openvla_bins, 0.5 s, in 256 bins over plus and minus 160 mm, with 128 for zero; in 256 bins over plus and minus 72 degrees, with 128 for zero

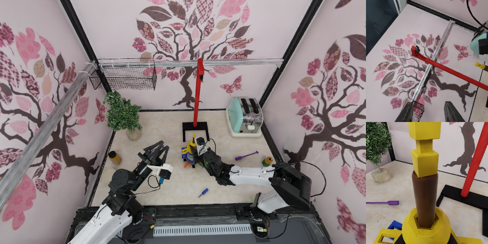R 61 130 817, -45 -51 73, 89 -35 30, 29. L -80 100 605, 62 -74 27, 43 61 67, 35. Camera 894, -1 -65 -76

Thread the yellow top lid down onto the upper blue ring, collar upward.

127 127 127 128 142 144 78 128 128 128 128 128 128 105
